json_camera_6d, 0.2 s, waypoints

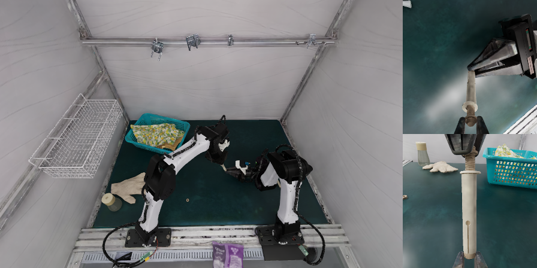R 145 205 909, -99 -5 16, 14 -79 60, 10. L 99 147 838, 35 60 72, 80 21 -56, 11. Camera 882, 1 -65 -76
{"right": {"position": [0.145, 0.205, 0.909], "rotation": [-0.098, -0.613, -0.784, 0.137, -0.789, 0.599], "gripper": 0.010}, "left": {"position": [0.099, 0.147, 0.838], "rotation": [0.493, -0.769, 0.406, 0.798, 0.214, -0.564], "gripper": 0.011}}

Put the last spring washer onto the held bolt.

{"right": {"position": [0.145, 0.205, 0.909], "rotation": [-0.098, -0.614, -0.783, 0.138, -0.788, 0.600], "gripper": 0.000}, "left": {"position": [0.099, 0.147, 0.838], "rotation": [0.493, -0.769, 0.406, 0.799, 0.215, -0.562], "gripper": 0.000}}
